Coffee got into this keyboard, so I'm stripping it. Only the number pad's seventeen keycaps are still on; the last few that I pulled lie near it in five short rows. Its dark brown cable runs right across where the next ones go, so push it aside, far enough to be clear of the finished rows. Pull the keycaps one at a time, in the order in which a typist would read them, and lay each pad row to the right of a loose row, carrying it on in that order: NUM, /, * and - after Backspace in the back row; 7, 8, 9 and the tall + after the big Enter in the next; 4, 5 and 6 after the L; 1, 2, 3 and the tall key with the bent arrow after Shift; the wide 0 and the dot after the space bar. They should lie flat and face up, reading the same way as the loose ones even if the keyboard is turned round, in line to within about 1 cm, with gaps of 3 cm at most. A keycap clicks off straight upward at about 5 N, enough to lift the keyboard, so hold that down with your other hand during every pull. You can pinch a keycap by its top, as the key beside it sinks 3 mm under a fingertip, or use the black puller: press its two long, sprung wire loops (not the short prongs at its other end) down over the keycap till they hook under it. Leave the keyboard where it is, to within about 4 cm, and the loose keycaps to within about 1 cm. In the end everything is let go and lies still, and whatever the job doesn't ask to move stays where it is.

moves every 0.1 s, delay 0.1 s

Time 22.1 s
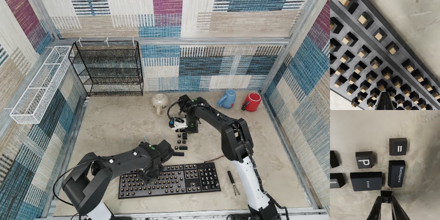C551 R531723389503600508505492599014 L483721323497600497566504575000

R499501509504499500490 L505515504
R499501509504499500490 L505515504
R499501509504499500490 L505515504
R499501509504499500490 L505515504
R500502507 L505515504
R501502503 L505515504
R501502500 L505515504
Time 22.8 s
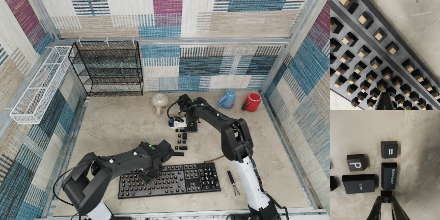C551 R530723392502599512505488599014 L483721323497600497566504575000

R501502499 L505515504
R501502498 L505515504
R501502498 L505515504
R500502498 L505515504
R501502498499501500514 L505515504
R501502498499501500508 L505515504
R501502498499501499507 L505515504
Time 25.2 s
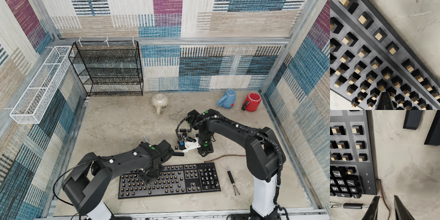C551 R543712348508599487497513599022 L483721323497600497566504575000

R501496456495499506500 L505515504
R498499477497500505500 L505515504
R497503486499500504500 L505515504
R495504492500500504500 L505515504
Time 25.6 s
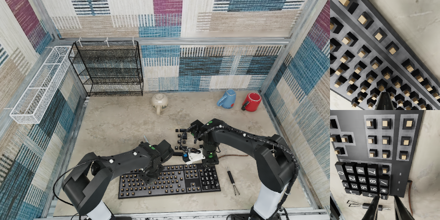C551 R545713336507598482495518598022 L483721323497600497566504575000

R495505493500500504500 L505516504
R495506494500500504500 L505516504
R496508494499500503500 L505516504
R497509493499500503500 L505516504
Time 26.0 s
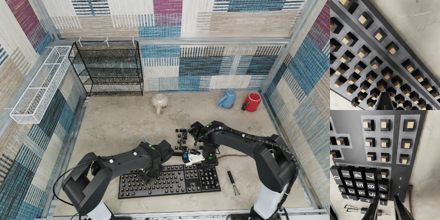C551 R545716336505598483495517598022 L483721323497600497566504575000

R497510493 L505516504
R497510492 L505516504
R497509493 L505516504
R497506493 L505516504
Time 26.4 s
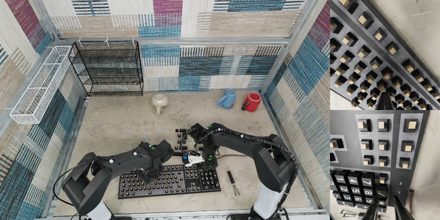C551 R545718336505599484495517598022 L483721323497600497566504575000

R497503493 L505516504
R498501493 L505516504
R498501492 L505516504
R498501492 L505516504
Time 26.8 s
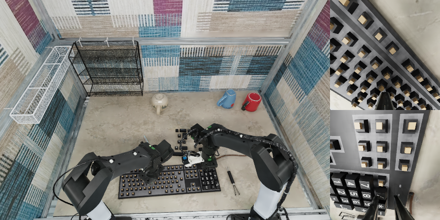C551 R545719336504599484495516599022 L483721323497600497566504575000

R498501492 L505516504
R498500493 L505516504
R499499494 L505516504
R499499494 L505517504
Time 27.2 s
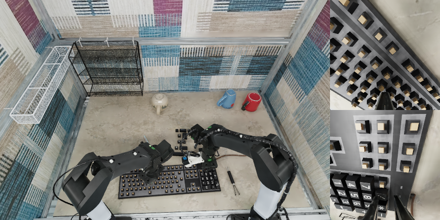C551 R544720336504599483495517598022 L483721323497600497566504575000

R499499494 L505517504
R499499495 L505517504
R499499496 L505517504
L505516504
R501498499 L505516504
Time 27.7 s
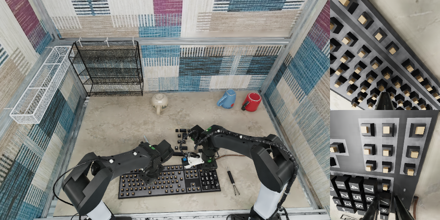C551 R544720334503598482494518598022 L483721323497600497566504575000

R501498499 L505516504
R501497499 L505516504
R501497499 L505515504
R501497499499500500478 L505515504
R501497499499500500478 L505515504
R501497501500500499485 L505515504
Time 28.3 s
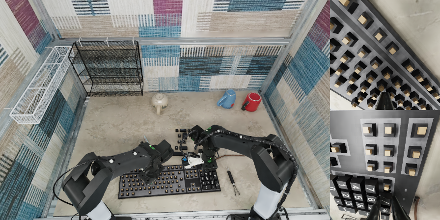C551 R544720334503598482494518598016 L483721323497600497566504575000

R501497501500500499485 L505515504
R501497501500500500485 L505514504
R501493503 L505514504
R501489505 L505514504
R501480505 L505514504
R501474505 L505514504
R501473506 L505514504
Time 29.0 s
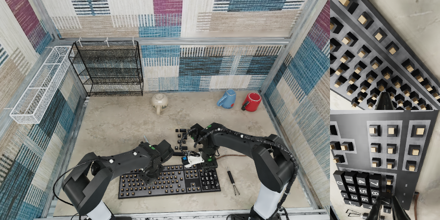C551 R544716333503598479495521598016 L483721323497600497566504575000

R501472507503499500490 L505514504
R501476508504499500490 L505514504
R501480508504500500490 L505514504
R501488516505500500490 L505515504
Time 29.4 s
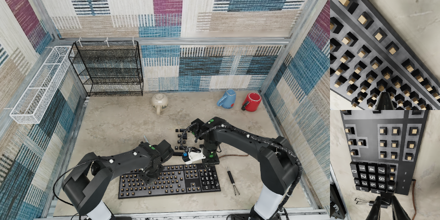C551 R544708333503598478495522597016 L483721323497600497566504575000

R500494525506501500490 L505515504
R497498550509502500490 L505515504
R496503570511502500490 L505515504
R496510584513502498490 L505515504
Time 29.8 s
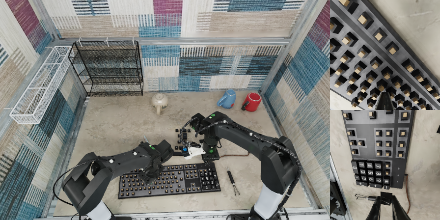C551 R542703339501598481496519598016 L483721323497600497566504575000

R498514587514502498490 L505515504
R498516586514501497490 L505515504
R499517587514502497490 L505515504
R500521588514502497490 L505516504
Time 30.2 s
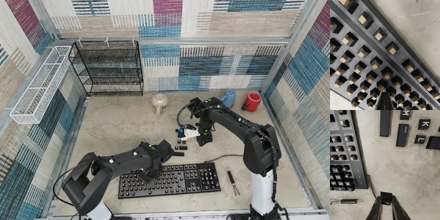C551 R539704363500600490501510600016 L483721323497600497566504575000

R501525587514502497490 L505516504
R503529570512501497490 L505516504
R505531554510501497490 L505516504
R506528533508500496490 L505516504
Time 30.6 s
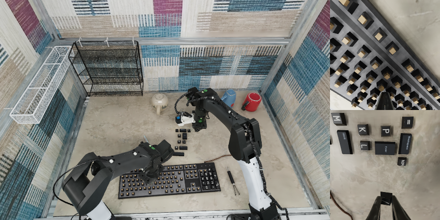C551 R538710384500600498505502600016 L483721323497600497566504575000

R504524527508499497490 L505516504
R503522524509499498490 L505516504
R503525521508499498490 L505516504
R504527519507500498490 L505516504
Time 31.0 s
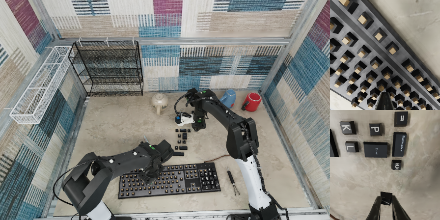C551 R538715387500600499505501600016 L483721323497600497566504575000

R503524520507500498490 L505517504
R502521520507500498490 L505517504
R501521519507500498490 L505517504
R502522518506500498490 L505517504
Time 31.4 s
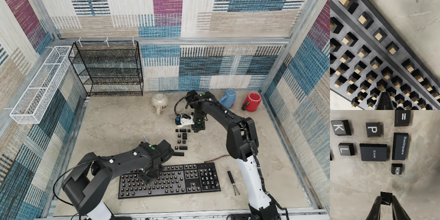C551 R538718388500600500505500600016 L483721323497600497566504575000

R503522517506500498490 L505517504
R504520517505500497490 L505517504
R504518517505500497490 L505517504
R504516517506500498490 L505517504
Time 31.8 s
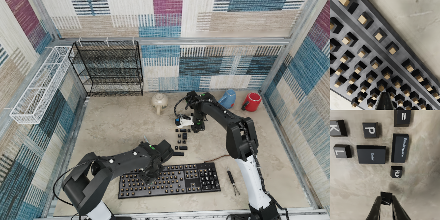C551 R538719388500600500505500600016 L483721323497600497566504575000

R504514517506500498490 L505517504
R504512518507500498490 L505517504
R503511515505500498490 L505517504
R502510511504500499490 L505517504
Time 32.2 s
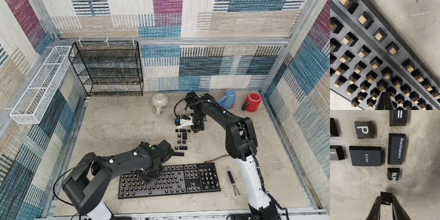C551 R538721389501600502505498600016 L483721323497600497566504575000

R501506507 L505517504
R501501504 L505517504
R501498503 L505517504
R501498501 L505517504
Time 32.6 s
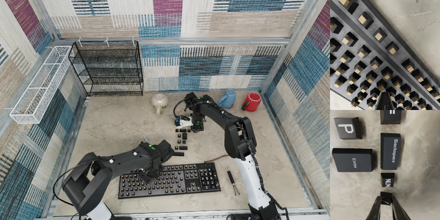C551 R538724392502600505504495600016 L483721323497600497566504575000

R501498500 L505517504
R501498499 L505517504
R501498499 L505517504
R501498499 L505516504
R501498499 L505516504
L505516504
L505516504
L505516504
L505516504
L505516504
